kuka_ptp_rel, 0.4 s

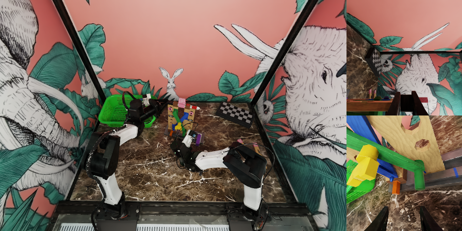R joints 56 111 54 21 41 64, 353 15 88, 89 13 -44, -17 -81 -57, 44. L joints -12 103 63 41 38 -90, 479 92 276, 63 -78 1, -1 0 100, 16. Camera -122 54 879, 64 0 -77, 1 -100 1

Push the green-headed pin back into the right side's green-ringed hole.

R: PTP_REL {A1 0.11, A2 0.08, A3 0.18, A4 -0.25, A5 0.13, A6 0.15}
R: GRIP(44.1)
L: GRIP(13.6)
